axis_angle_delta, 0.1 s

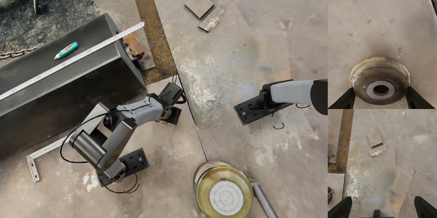R 271 -349 415, 48 -2 -88, -3 -100 1, 92. L 131 55 22, 0 0 -100, -68 -74 0, 73. Camera -3 -10 855, 19 8 -98, -40 -90 -15

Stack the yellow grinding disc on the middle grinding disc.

right position: 0.0 0.0 0.0
left position: 0.0 0.0 0.0; gripper: 9.2
